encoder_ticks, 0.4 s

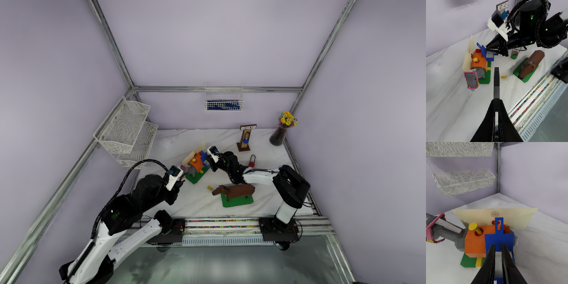R joints 48 101 54 31 -4 -1, 340 82 177, 60 75 -29, 78 -62 -1, 8. L joints -41 30 61 -68 -2 -1, 128 202 289, 62 -49 -61, -63 -78 -1, 6. Camera -125 63 892, 63 -2 -77, -1 -100 1
2591,3194,2663,2397,2003,2038,8,1580,2395,2741,1273,2021,2033,6

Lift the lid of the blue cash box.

2557,3063,2664,2213,1885,1913,8,1585,2399,2734,1263,2022,2030,0
